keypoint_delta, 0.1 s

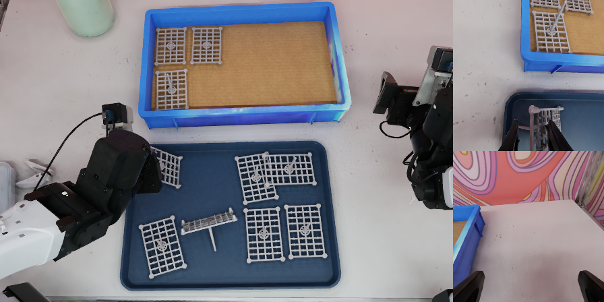R 319 622 416, 12 30 95, 99 2 -13, 96. L -170 656 287, 8 70 71, 99 -11 0, 32. Camera 725, -3 91 41, 100 3 0

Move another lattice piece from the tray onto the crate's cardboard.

R500500500 L501501503492500501508497503
